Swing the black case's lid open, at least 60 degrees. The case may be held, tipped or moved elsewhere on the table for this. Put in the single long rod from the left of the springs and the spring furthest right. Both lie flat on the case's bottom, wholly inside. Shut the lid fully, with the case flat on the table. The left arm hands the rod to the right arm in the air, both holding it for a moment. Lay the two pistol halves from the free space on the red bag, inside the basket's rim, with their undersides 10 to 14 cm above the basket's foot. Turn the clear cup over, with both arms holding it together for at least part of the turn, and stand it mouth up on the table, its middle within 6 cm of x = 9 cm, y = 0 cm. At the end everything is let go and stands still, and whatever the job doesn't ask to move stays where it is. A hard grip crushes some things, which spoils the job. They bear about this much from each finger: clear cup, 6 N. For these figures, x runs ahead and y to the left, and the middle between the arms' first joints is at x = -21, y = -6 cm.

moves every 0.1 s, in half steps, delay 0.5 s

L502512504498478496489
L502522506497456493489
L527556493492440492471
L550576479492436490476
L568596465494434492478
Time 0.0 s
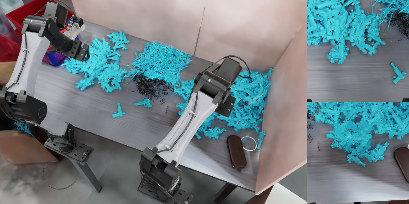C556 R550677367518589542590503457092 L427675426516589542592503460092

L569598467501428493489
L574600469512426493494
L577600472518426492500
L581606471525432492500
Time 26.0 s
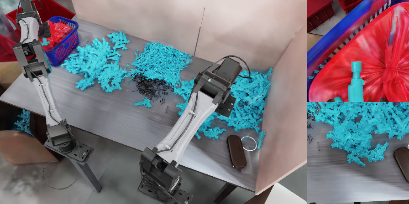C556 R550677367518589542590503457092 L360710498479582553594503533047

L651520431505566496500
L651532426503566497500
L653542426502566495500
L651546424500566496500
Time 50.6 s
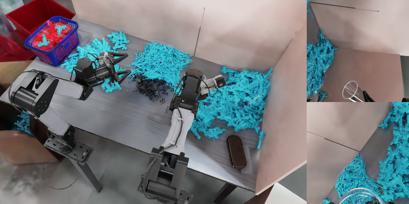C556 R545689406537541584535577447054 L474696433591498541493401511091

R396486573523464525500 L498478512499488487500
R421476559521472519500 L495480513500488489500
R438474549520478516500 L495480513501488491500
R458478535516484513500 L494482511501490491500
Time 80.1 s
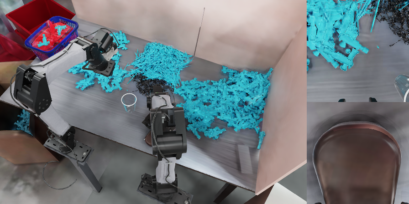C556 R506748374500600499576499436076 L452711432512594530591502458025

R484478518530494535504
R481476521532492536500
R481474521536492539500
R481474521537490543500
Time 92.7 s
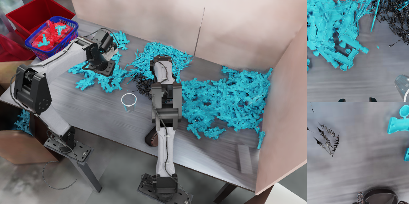C556 R512738404510599487586485450007 L452711432512594530591502458025

R521456472504506483500
R521450489508504488500
R519446499511500489500
R516446498510500492500
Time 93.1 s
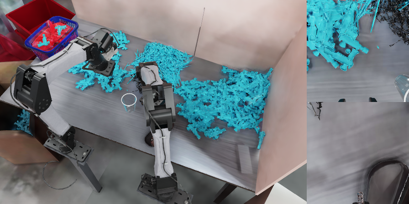C556 R504741393520596478577471444007 L452711432512594530591502458025

R518446497509500490500
R517446495507498491500
R515452494506498493500
R511464491
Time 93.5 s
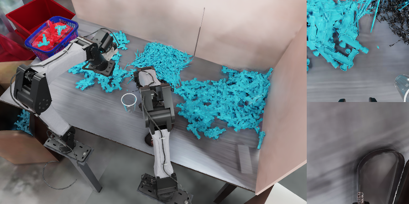C556 R504743388523594474574466442007 L452711432512594530591502458025

R506480489
R503492492
R501496497
hold
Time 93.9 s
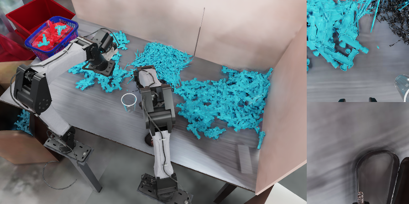C556 R505740389524594478573467440007 L452711432512594530591502458025

R498500505
R498500505
R498502505
R500502504
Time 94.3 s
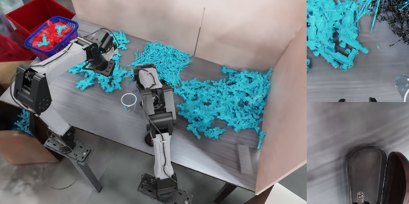C556 R506736387526594478573465441007 L452711432512594530591502458025

R499502503
hold
hold
hold
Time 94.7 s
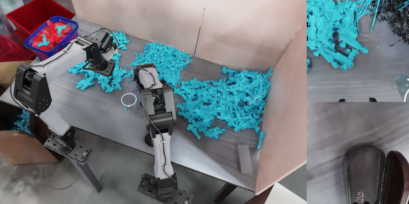C556 R506736387527594477573465441007 L452711432512594530591502458025

R499514509504500500500
R500524515509500501500
R504540509507500501500
R509558501
R514566488
R515568485500498500500
R517558489
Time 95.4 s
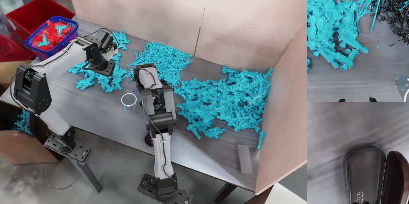C556 R506736388526594478573466441007 L452711432512594530591502458025

R518550492502500499500
R517540495
R516532496500500500500
R514526496
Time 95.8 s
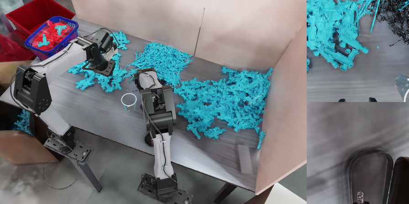C556 R506743385526594478573466441007 L452711432512594530591502458025

R512522497
R511520495
R511520495
R510520494
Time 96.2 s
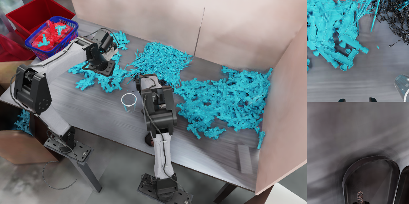C556 R507747384526594478573466440007 L452711432512594530591502458025

R510520494
R509518496497498499514
R506512498497498499510
R504510498
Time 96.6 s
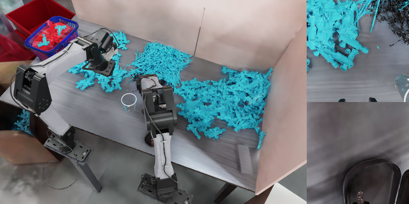C556 R508747385526594479573467440007 L452711432512594530591502458025

R503508497
R501508497
R501504497
hold
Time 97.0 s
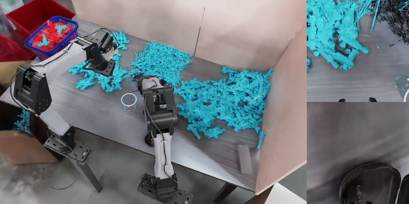C556 R509749384526594479573467440018 L452711432512594530591502458025

hold
hold
hold
hold
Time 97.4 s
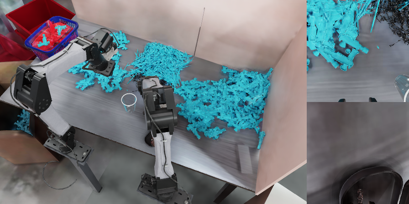C556 R509750384526594478573466441017 L452711432512594530591502458025

R499492492497502499500 L506510504495508504500
R500484485493502499500 L515520509490514508500
R495466487493502499500 L537538532484522513500
R491450489490502498500 L555548549478528516500
R483432505497502499500 L567564563478532514500
R477422518 L571576561477534512500
R476430516504502500500 L560586545478530509500
R477442512 L552592531478526509500
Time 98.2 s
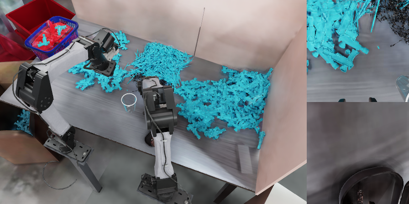C556 R509750384526594477573465441017 L453713433511595528590503456025

R482460499 L535578511482520508500
R485468495 L528560504484516504500
R486476493 L517530495490512502500
R486478493 L515510494493508499500
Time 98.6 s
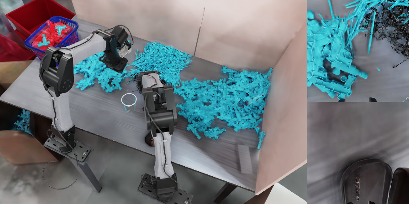C556 R508743386527594477573465441017 L463724447506598518584505446025

R485478495 L513502490495508498500
R488482496 L511504489495506498500
R492486497 L510506487493506499500
R495490498 L510506487494506500500
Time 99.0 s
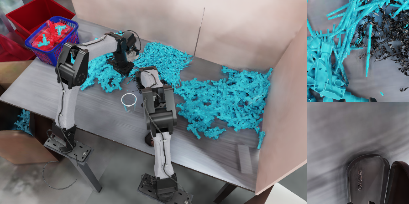C556 R508740388527594478573465441017 L467738451502600510580504440025

R496492500 L509506490494506500500
R496494502 L504506490496504500500
R496496502 L499504492
R496496502 L495504493
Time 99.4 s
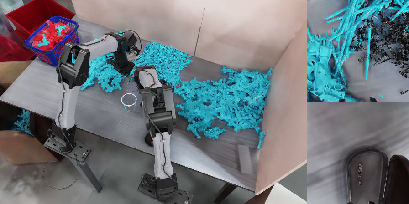C556 R506738387527593477573464441017 L468737451503599510580504440025

R496496502 L495504493
R497496503 L494502496
R499496503 L494502496
L495502498
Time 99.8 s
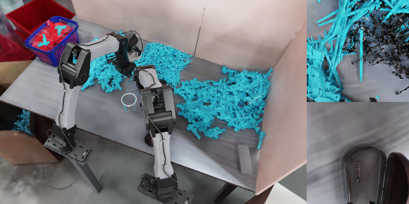C556 R506738387528593476572464441017 L469737451504600509578502438025

L497502497
L497502497
L497502497
L497502499
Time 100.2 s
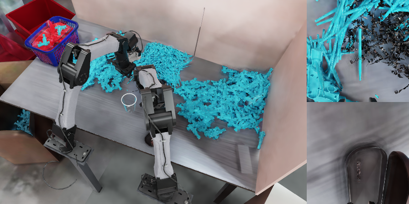C556 R506737387527593477572464441017 L469738450504600508578502437025

hold
hold
hold
L506508510504500498500
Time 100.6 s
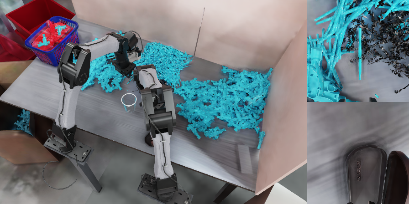C556 R506737387527594477572465441017 L469738450504600508578502437025

L514518518507498497500
L516542517506498498493
L517562515504500498493
L513570510
L509566505502500499500
L512546508504498498500
L516528513
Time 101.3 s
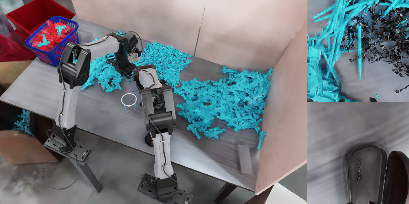C556 R506737387527594477572465441017 L469739450504600507578502437023

L517518515506500498500
L514512512
L513510510
L513508510
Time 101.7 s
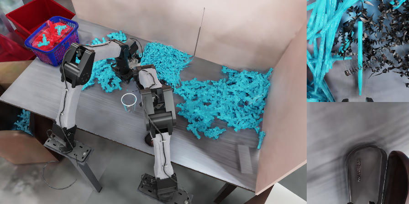C556 R506737387527594477572465441017 L468749448502600504578501437018

L514508512
L514508512
L511506511
L511506511
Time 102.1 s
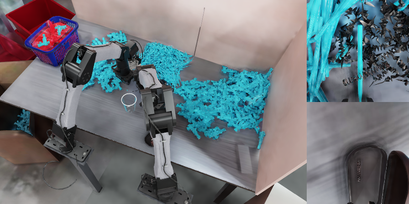C556 R506737387527594477572465441017 L468750449502600505578501437018

L511506511
L508506510
L506506508
L506506508
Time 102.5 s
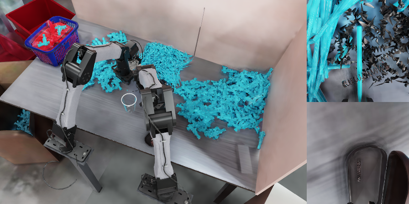C556 R506737387527594477572465441017 L469750449502600505578501437018

L505506507
L502506506
L499506503
L499506503
L499506503
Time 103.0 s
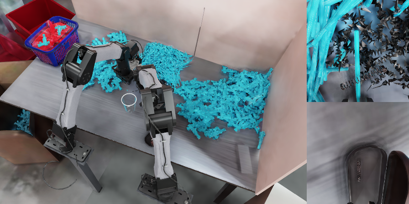C556 R506737387527594477572465441017 L469750449503600506577501437018

L499506503
L499506503
L499506503
L499506503
L499506503
L499506503
L499506503
L499506503500498500495
L500506504500498500495
L499506503500498500495
L495506504500498500495
L494506500501498502495
L494506500501498502495
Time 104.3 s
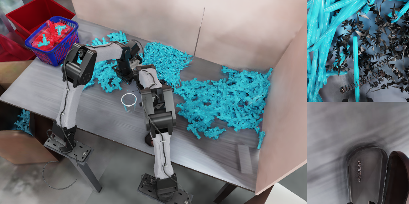C556 R506737387527594477572465441017 L470750450503600507577502437016

L492506501501498502495
L490506502501498502495
L488506503
L488506503
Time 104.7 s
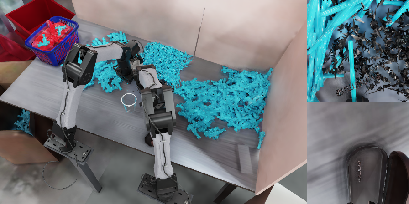C556 R506737387527594477572465441017 L471750450504600506577501437009

L488506503
L488506503499498503508
L490506502
L490506502
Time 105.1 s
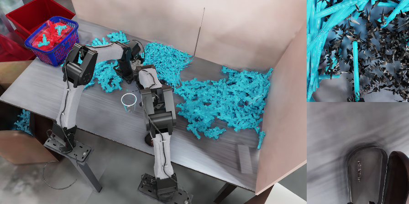C556 R506737387527594477572465441017 L472750449505600506577500437002

L490506502
L490506502
L490506502
L492506501
L490506502
L478502483489498511500
L464500465478498520500
R499500498 L465488463471498525500
R500500496 L465476463467498529500
R500494489496500500500 L471464471468498528500
R500488480491500499500 L475454476472500527500
R488470492495498504500 L474444470476500521500
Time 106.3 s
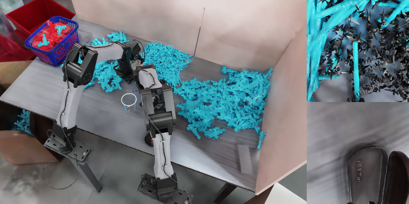C556 R506737387526594477572465441017 L472750449504600505577500437002

R477452503498496510500 L472432458478500516500
R466430532513494525507 L474418444479500507500
R458418550527492539507 L485408437479498496500
R473406559543490551505 L498390432478498479500
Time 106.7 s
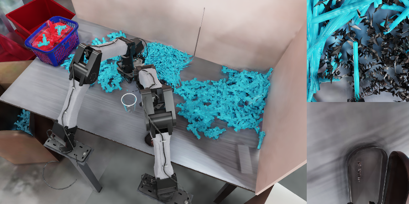C556 R506737387526594477572465441017 L473749451496600495578499437002

R489396567555490559500 L515366427478496464500
R512394575568492560500 L527340428480494448500
R517396582573492556500 L531328424481494439500
R503414566567488546500 L532338422479496433500
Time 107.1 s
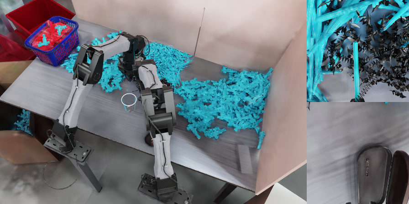C556 R503731392521596484575474440021 L472746449493599489578499437002

R489432552559486538500 L533354419477498429500
R474458537544484527500 L542372413476502428500
R471468529534486520500 L552380411479504424500
R476480525523490514500 L559390408483506423500
